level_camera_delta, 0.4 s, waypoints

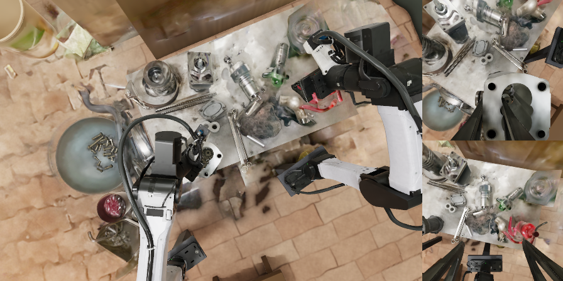R 270 588 257, -27 88 40, 83 0 56, 92. L -50 662 57, 29 87 39, 82 -2 -57, 26. Camera 894, 0 99 14, 100 0 0

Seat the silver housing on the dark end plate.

L503529507494501505474
